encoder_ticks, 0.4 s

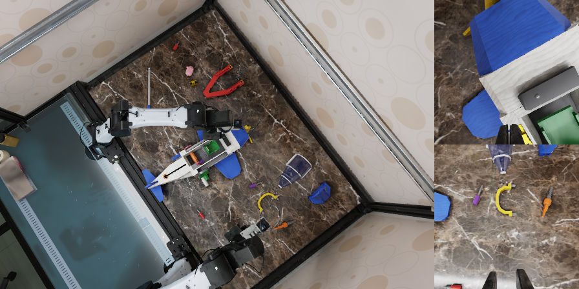R joints -7 66 73 -64 -6 -12, 275 -326 257, 52 5 -85, 8 -100 0, 17. L joints -33 124 113 -64 1 1, 405 41 130, 20 -14 -97, -57 -82 0, 2. Camera 262 -157 1346, 9 12 -99, 81 -59 0
1969,2800,2874,1315,1984,1916,17,1672,3463,3331,1322,2055,2061,2

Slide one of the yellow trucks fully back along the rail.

1969,2800,2874,1315,1984,1916,16,1667,3458,3309,1340,2053,2053,1
